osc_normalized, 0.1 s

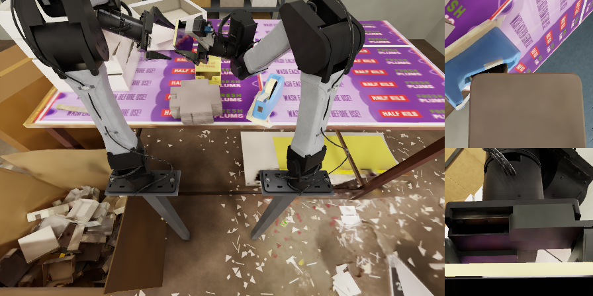R 347 119 271, 17 98 12, 70 -20 69, 73. L 382 162 240, 26 -84 -48, 69 -19 70, 91. Camera -244 -1 557, 57 -1 -82, 0 -100 1

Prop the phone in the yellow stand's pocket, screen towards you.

[0.050, -0.011, 0.005, 0.019, 0.043, -0.069, -0.31, -0.009, 0.037, -0.005, 0.038, -0.092, 0.008, -1.00]
